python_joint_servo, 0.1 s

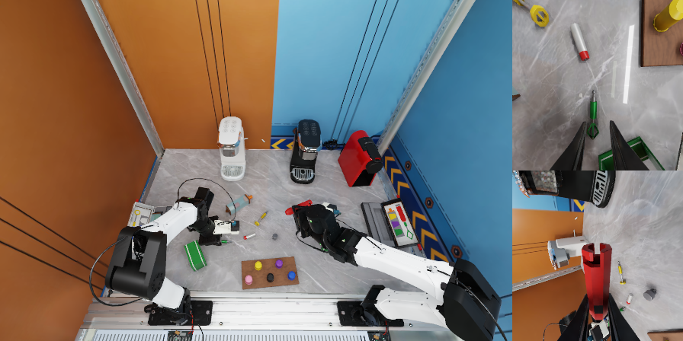R joints 47 70 38 1 18 102, 292 -77 163, 79 37 -50, -45 -21 -87, 24. L joints -12 87 50 -49 18 75, 235 205 42, -2 -32 -95, -100 -3 4, 32. Camera -123 59 877, 64 1 -76, 1 -100 0
right.servo_j([0.813, 1.221, 0.666, 0.010, 0.320, 1.781])
right.gripper.move(0.024)
left.servo_j([-0.204, 1.519, 0.866, -0.856, 0.321, 1.317])
left.gripper.move(0.032)

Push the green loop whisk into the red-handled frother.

right.gripper.move(0.001)
left.servo_j([-0.198, 1.495, 0.871, -0.837, 0.379, 1.337])
